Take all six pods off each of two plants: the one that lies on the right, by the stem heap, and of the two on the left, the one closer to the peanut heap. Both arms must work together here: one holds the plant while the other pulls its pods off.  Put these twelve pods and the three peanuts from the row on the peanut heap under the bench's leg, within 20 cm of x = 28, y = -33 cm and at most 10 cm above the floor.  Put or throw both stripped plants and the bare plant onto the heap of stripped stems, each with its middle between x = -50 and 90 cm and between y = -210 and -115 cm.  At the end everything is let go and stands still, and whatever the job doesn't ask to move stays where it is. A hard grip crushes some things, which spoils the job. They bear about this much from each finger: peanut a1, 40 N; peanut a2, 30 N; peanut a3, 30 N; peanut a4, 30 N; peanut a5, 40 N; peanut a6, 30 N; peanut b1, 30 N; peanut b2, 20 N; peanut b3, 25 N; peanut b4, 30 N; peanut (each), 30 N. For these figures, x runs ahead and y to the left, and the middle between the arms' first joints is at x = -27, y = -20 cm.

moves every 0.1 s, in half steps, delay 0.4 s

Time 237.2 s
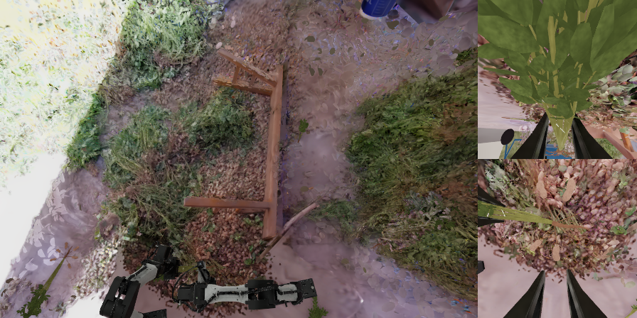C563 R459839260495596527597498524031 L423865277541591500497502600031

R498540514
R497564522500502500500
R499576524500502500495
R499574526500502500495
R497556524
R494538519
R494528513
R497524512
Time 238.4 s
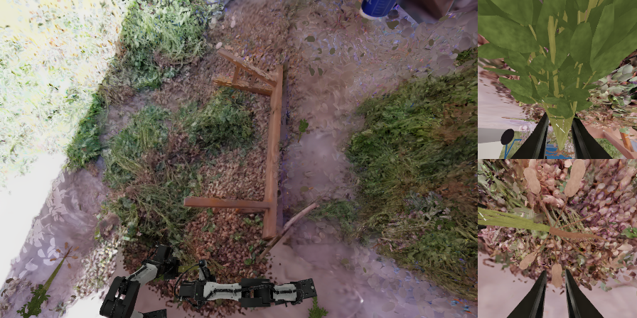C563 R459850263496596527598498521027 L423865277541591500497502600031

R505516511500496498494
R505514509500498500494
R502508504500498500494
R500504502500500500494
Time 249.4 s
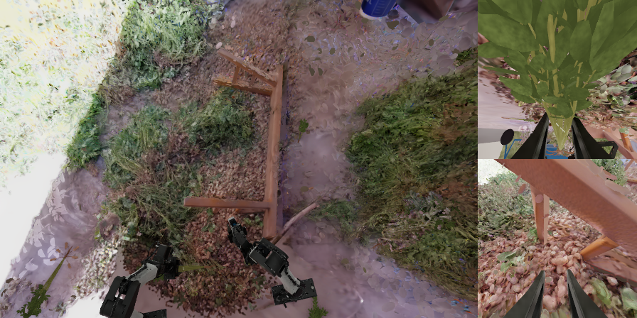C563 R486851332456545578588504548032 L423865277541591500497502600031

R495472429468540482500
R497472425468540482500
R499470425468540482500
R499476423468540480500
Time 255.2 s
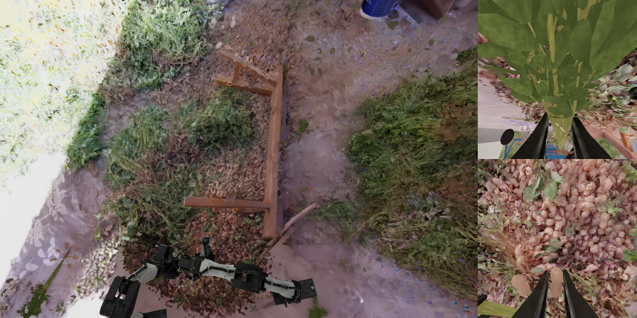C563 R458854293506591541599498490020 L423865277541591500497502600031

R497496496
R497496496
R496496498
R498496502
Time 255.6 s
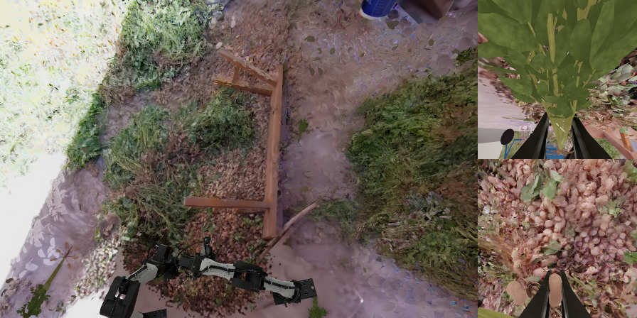C563 R458856294507591541599497490012 L423865277541591500497502600031

R499496508
R500496516
R501494522
R503494527
R504492531
R507492529
R506490533
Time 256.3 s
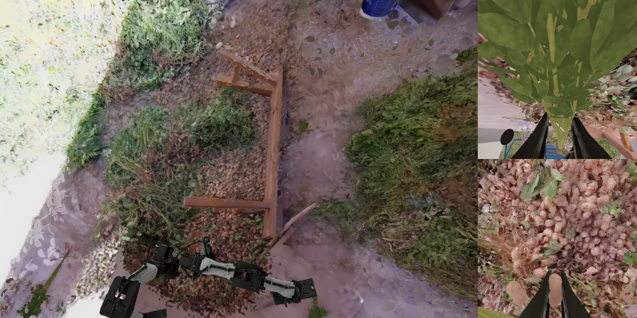C563 R458856294506592540600497491012 L423865277541591500497502600031

R508490533504504500500 L500500496
R503490525
R500490514
R497490510
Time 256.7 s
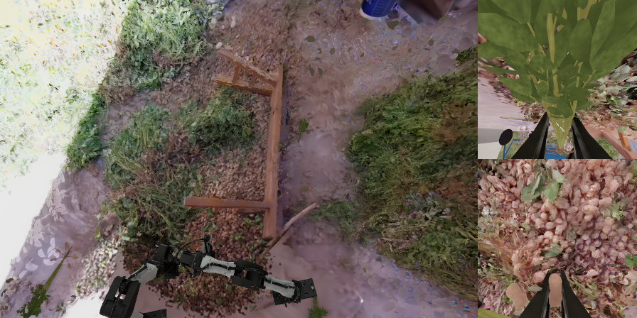C563 R458856296506592538600497491012 L423865277541591500496501600031

R497490508
R497490508
R497490508
R497490508
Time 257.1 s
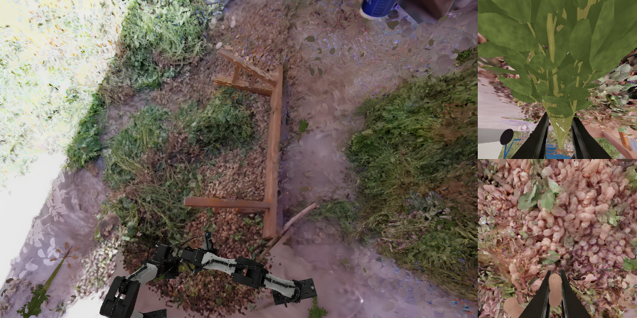C563 R460856299507592538599497490012 L423865277541591500497501600031

R497490508
R497490508
R497490508
R497492508
R497492506
R495492505
R496492503
R496494502
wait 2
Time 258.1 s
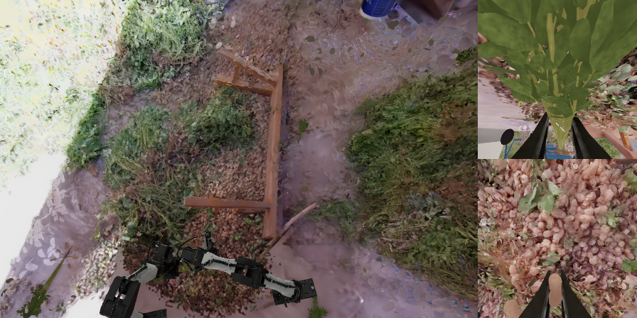C563 R460856300507592539599497490012 L423865277541591500497501600031

hold
R514494516510492503500
R528492532520484504500
R551482546529476508500
R552466557539470513500
R545452564544466517500
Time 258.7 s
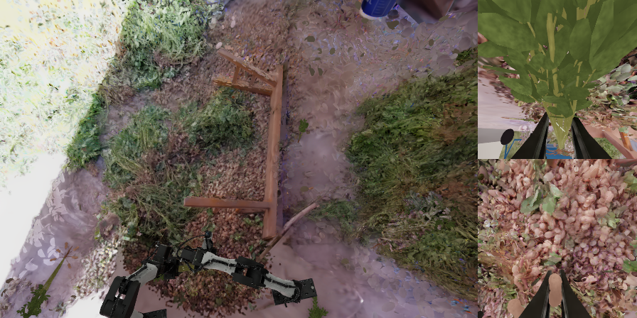C563 R459856300506591540600498490012 L423865277541591500497501600031

R534448567548462520500
R530452570550462522500
R528454572552460522500
R521460577552460522500
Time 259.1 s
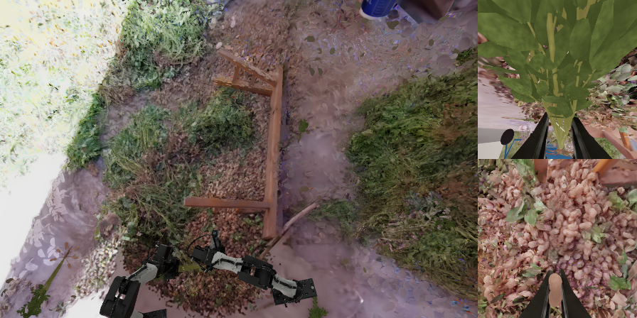C563 R469856304504588548600496498012 L423865277541591500497501600031

R510460582554458523500
R495468588554458523500
R483474589553456525500
R465490586549456526500
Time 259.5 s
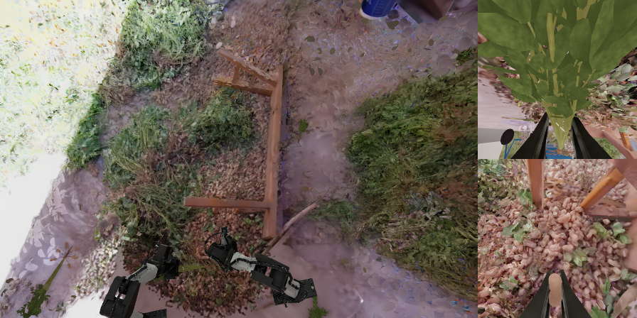C563 R483853314489575565599500517012 L423865277541591500497501600031

R459514576544456521500
R458506543532462518500
R452502530526468517500
R446494528522474519500
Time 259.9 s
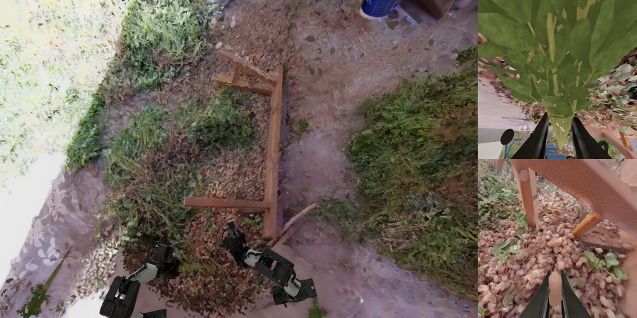C563 R489852328476558577595500530012 L423865277541591500497501600031

R453504522516478516500
R461512519510482513500
R466510514508486513500
R464510512506486513500
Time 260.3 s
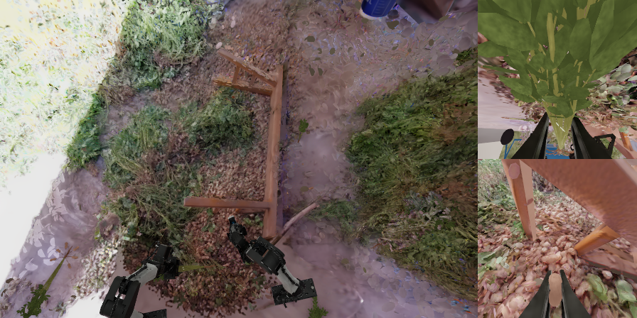C563 R488858337465548581591497541012 L423865277541591500497501600031

R469512506505488511500
R475512503505488509500
R475512503503488508500
R477512503503488508500
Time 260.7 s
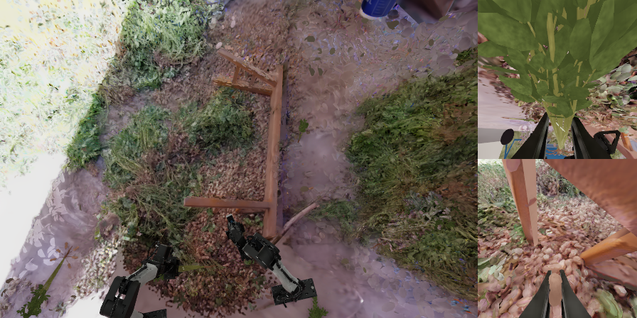C563 R486860340462544581590497543012 L423865277541591500497501600031

R477512503503490508500
R478512501503490508500
R478508497503488508500
R480504496503488508500
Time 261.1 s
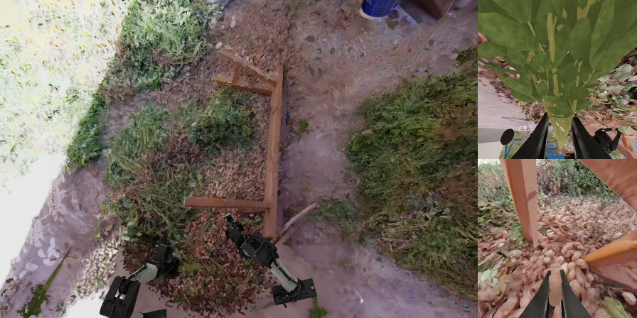C563 R484863342461543581590497544012 L423865277541591500497501600031

R483500494503490510500
R483500494503490510500
R483500494503490510500
R483500494503490510500
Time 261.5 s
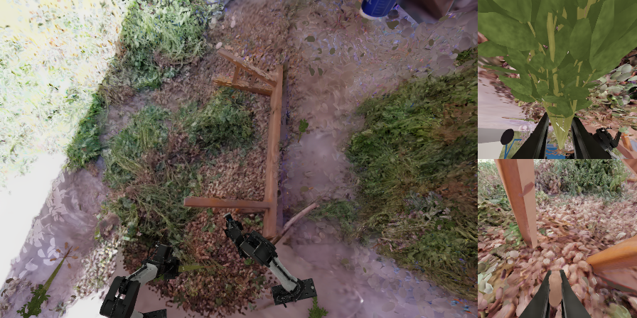C563 R483865344461544581590497544012 L423865277541591500497501600031

R485500494503492508500
R488496497503494506500
R492492499503496504500
R494494499
hold
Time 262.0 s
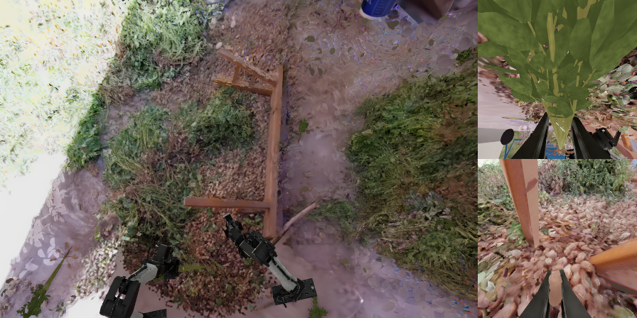C563 R482866343459543580589499546012 L423865277541591500497501600031

hold
R502504498
R502504498
R502504498
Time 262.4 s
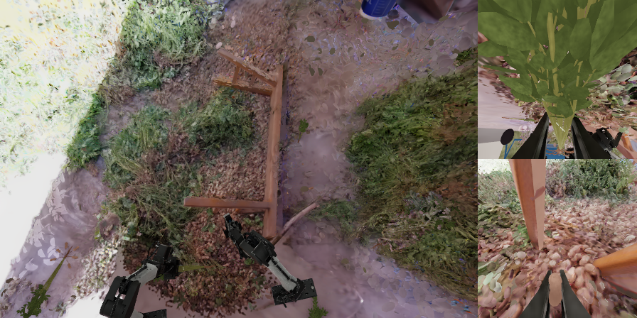C563 R481865343456540580588501548012 L423865277541591500497501600031

R502504498
R502504498
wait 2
R502502500498500500520
R502502498498500500520
R505494495498500500511
R507486489
R513466475
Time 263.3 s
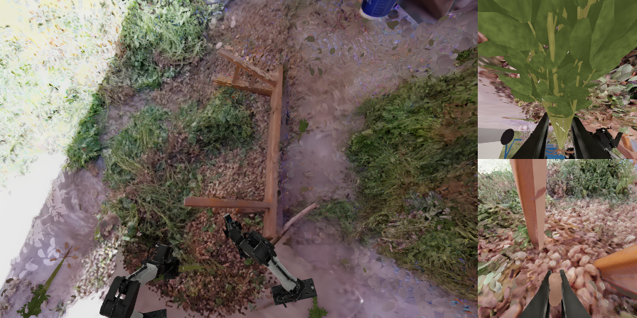C563 R481865343456540580588500548016 L423865277541591500497502600031

R518442464
R505414462504492498500
R484398462508484497500
R465412455509472489500
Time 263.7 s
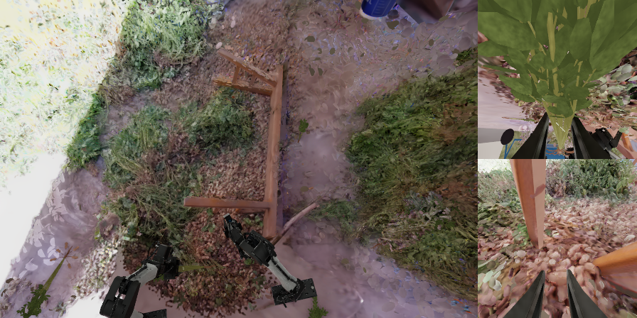C563 R481865343456540580588500548032 L423865277541591500497502600031

R460432447507462479500
R455450440506456470500
R455456436504452468500
R456460434504450466500
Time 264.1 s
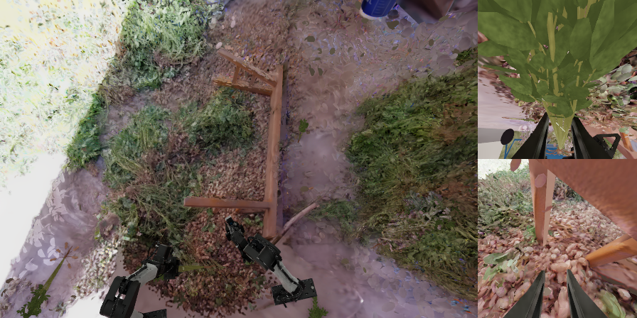C563 R483856337454541579586498552032 L423865277541591500497502600031

R458464432504450466500
R460464431506448466500
R458462432506448468500
R456458434508448471500
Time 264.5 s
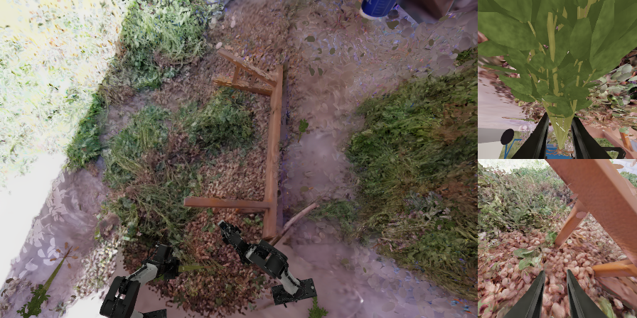C563 R477848331445543572575488565032 L423865277541591500497502600031

R453456436507448473500
R456458432507448473500
R460462431508448471500
R464464429508448471500
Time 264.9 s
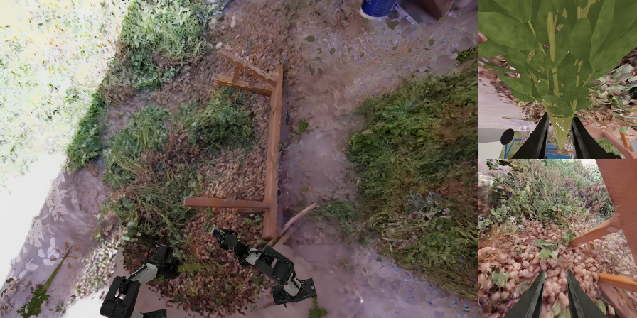C563 R471845321437553557552474582032 L423865277541591500497502600031

R467466427506448470500
R471468426505448472500
R475470424505448472500
R479472423505448472500
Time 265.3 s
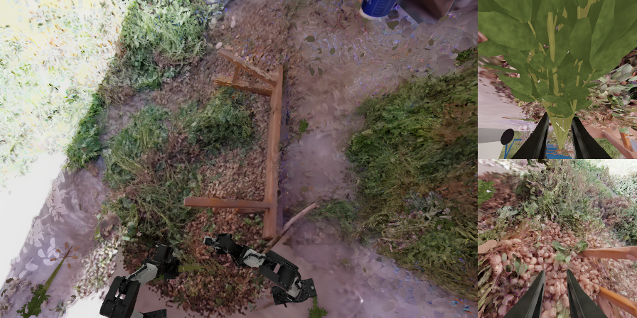C563 R465842312433560543526465590032 L423865277541591500497502600031

R481474423505448472500
R483474423505448472500
R485478422505448472500
R490486420504448470500
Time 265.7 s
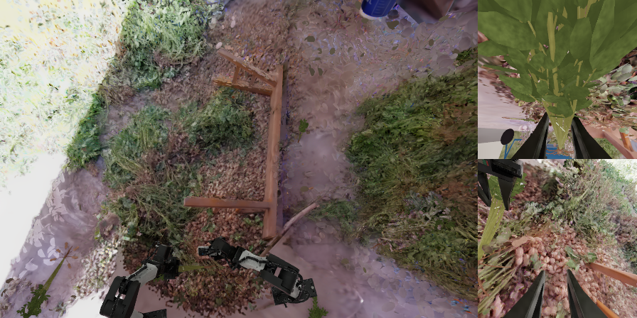C563 R460841303434569529498460592032 L423865277541591500497502600031

R494496419504448468500
R500508417502448466500
R506524416503450462500
R512534415501450460500
